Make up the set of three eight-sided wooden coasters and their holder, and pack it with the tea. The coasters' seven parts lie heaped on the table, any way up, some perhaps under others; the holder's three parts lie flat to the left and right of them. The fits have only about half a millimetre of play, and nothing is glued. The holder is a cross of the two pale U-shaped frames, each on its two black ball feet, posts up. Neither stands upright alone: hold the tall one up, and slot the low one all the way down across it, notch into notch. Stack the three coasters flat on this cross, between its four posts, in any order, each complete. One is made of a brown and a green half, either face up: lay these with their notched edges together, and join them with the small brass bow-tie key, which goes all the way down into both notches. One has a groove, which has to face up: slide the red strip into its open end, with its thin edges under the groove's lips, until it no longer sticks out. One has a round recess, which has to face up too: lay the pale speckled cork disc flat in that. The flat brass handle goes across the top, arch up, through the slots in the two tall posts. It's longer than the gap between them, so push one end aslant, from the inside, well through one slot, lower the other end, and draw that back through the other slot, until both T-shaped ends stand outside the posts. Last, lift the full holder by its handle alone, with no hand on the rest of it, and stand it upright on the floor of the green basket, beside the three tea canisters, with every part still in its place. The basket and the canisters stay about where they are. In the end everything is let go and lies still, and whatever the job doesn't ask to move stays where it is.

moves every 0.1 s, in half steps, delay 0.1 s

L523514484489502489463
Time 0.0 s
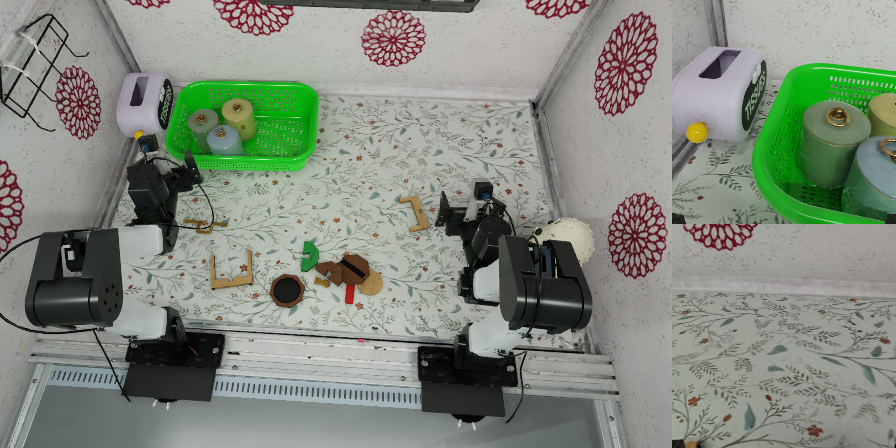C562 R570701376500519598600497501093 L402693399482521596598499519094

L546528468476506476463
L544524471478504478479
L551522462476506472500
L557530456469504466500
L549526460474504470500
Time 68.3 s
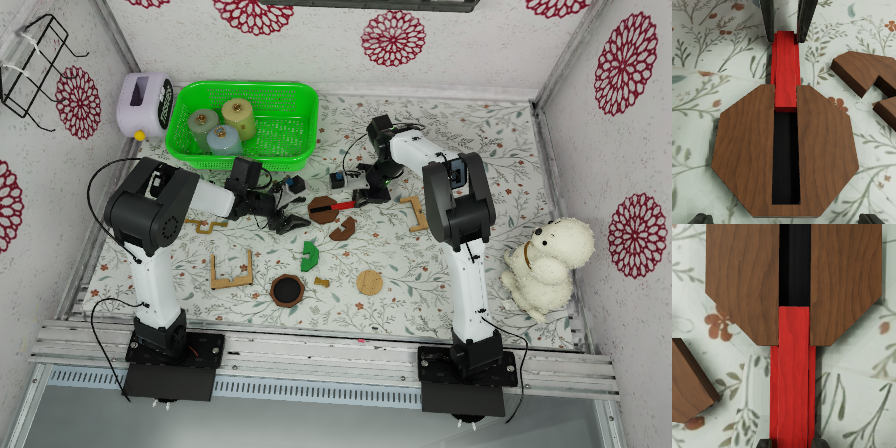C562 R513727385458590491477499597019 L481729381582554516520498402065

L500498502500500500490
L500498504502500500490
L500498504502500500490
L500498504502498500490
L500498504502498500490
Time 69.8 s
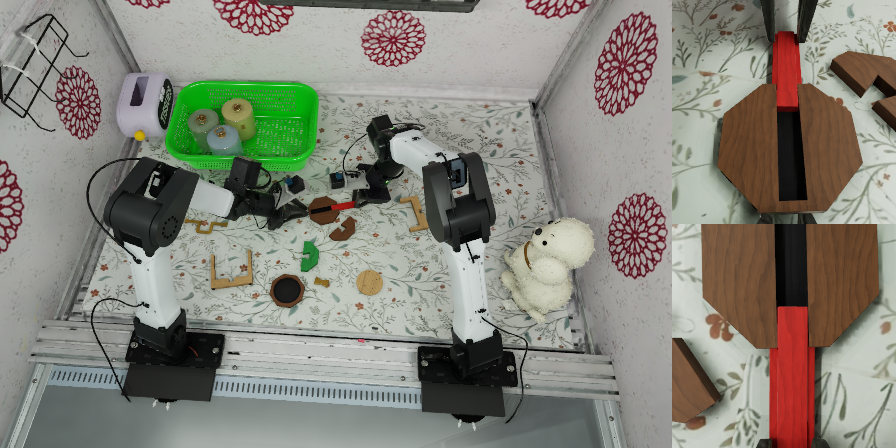C562 R513727385458590491477499597019 L480729381582554516520499402010

hold
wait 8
R500498500502500498500
R502494500502500496500
R502490500
R502488502502502494500
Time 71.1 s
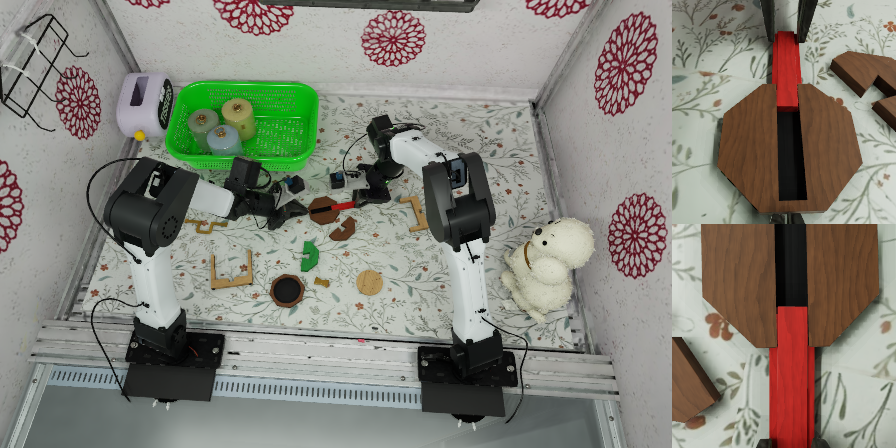C562 R513727385458590491477499597019 L480729381582554516520499402004

R496488500
R492488497
R487490493
R485490493
R484490495
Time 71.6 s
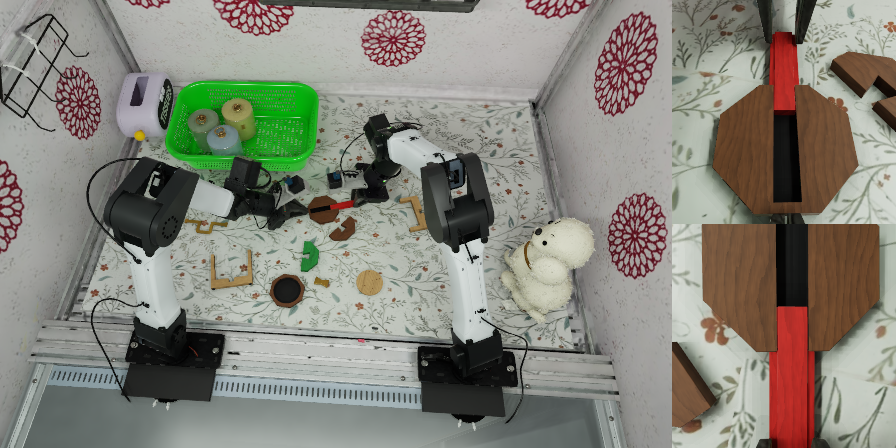C562 R512726385460591492477498597019 L480729382582554516520499402004

R482490495
R477490494500502500500
R477492494
R475492494502504502500
R474492496
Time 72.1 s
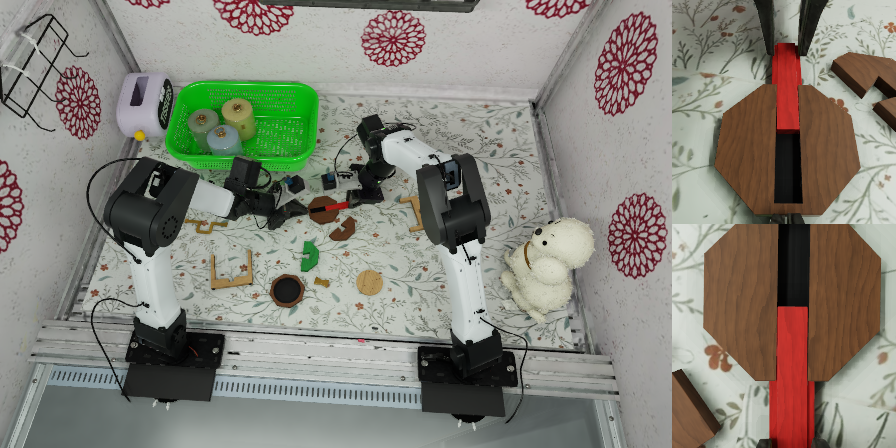C562 R509726384461592492477499597019 L481729382582554516520499402004

R471492494
R473492494
R479492494
R484494495500502506500
R486498497501502508500
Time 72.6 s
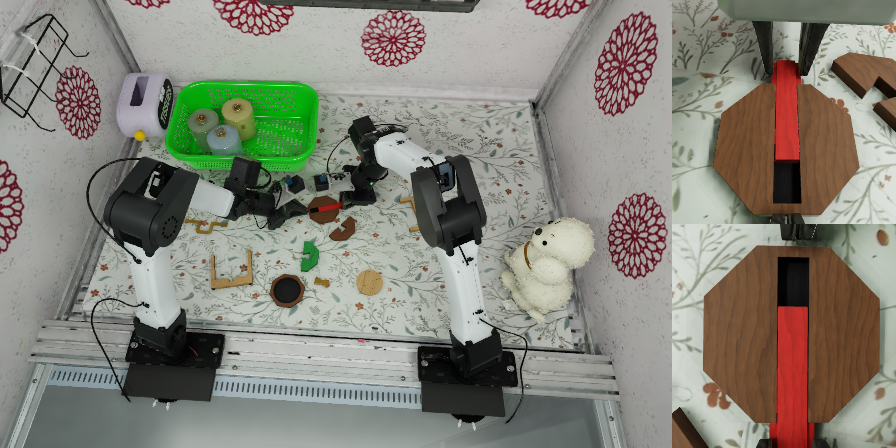C562 R505726383460592493478498597019 L481729382583554516520499402004

R494502498499502508500
R498506496497502510500
R502508494495504510500
R497506492495502508500
R499504492494502506500
